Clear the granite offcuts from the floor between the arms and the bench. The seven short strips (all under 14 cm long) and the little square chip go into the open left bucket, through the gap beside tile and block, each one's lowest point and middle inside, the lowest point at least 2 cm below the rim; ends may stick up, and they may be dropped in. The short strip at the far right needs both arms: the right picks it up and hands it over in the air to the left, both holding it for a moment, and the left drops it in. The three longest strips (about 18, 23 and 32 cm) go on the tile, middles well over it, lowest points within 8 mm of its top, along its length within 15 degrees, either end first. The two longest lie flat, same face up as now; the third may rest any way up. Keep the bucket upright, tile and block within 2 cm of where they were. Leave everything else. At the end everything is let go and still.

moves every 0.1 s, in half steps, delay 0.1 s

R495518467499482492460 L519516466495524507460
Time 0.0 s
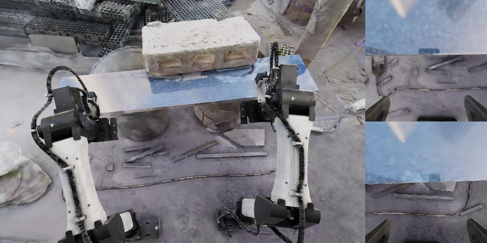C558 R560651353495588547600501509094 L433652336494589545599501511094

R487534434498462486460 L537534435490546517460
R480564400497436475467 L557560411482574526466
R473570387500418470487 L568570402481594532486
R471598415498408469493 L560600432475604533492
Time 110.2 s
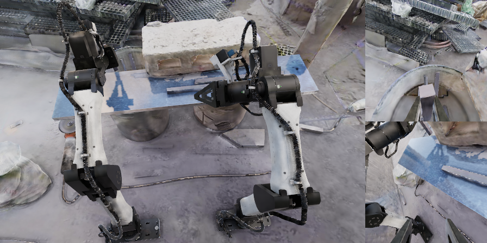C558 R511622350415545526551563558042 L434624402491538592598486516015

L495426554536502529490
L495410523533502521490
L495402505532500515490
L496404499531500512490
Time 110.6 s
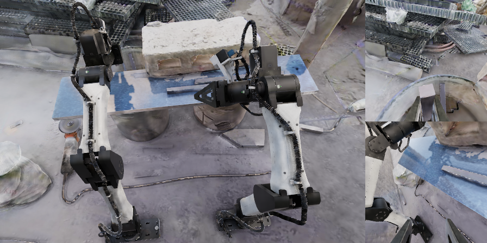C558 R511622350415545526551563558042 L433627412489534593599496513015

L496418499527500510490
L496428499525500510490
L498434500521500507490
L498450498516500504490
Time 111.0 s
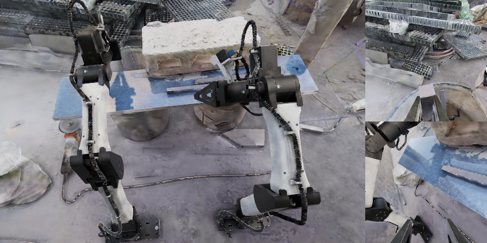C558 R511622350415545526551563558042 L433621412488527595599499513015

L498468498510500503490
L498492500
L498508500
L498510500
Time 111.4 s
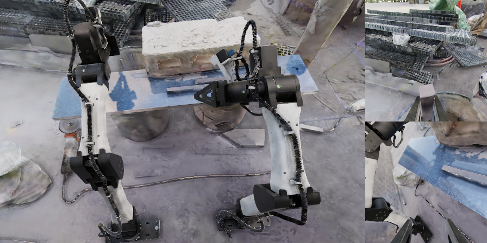C558 R511622350415545526551563558042 L433615412488520597599500513015

L498510500
L500510500
L500510500
L498510500
L498510500
L500510500
L500510500
L500510500498500500518
L500508500498500500518
L500502498498500500516
L501494496
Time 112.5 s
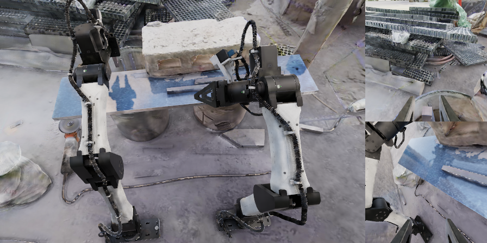C558 R511622350415545526551563558042 L433617413488522597599500513031

L501494496
L501494496
L502488470496500499528
L505484446490500499528
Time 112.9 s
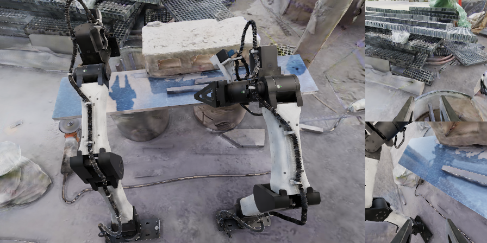C558 R511622350415545526551563558042 L433617413488522597599500513038

L509478420486500498515
L512470401484500498500
L512470403486500498500
L512482415484500498500
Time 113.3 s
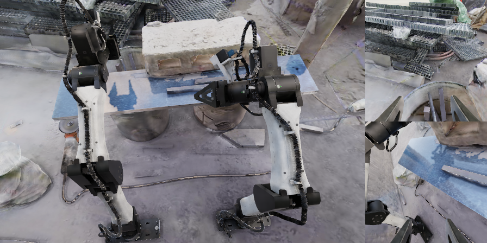C558 R511622350415545526551563558042 L434614404488527596599500513059

L508498445486500498500
L504510470488500498500
L502510482490500499500
L502502486
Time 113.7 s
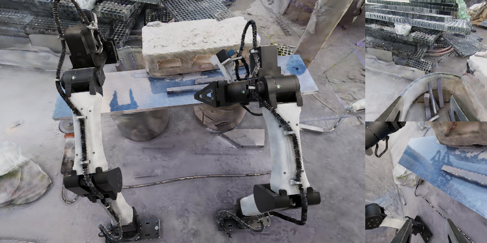C558 R511622350415545526551563558042 L435612396488531594599500513059

L502498486
L501496490
L501500492
L501496494
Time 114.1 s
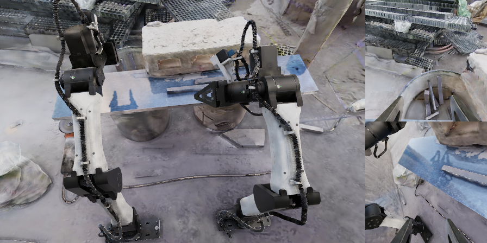C558 R511622350415545526551563558042 L435613395488533594599500513059

L501494496
L501494496
hold
hold
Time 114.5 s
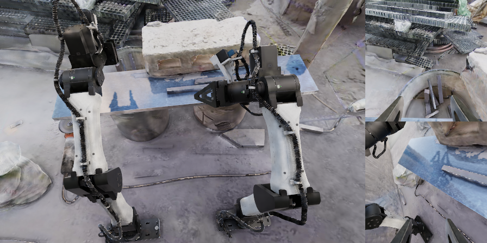C558 R511622350415545526551563558042 L435612395488534593599500513059

hold
hold
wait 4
L499504504
L499506504
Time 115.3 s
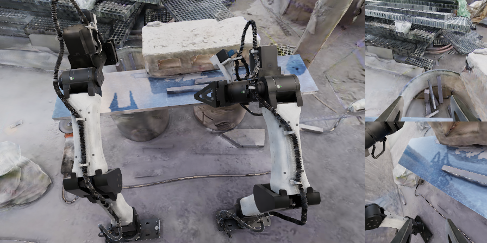C558 R511622350415545526551563558042 L435612394488533594599500513059

L499504504
L501504504
L501502504
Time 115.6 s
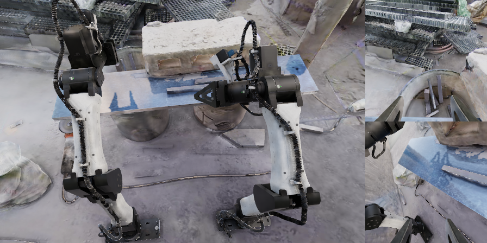C558 R511622350415545526551563558042 L435612394488533594599500513059

done
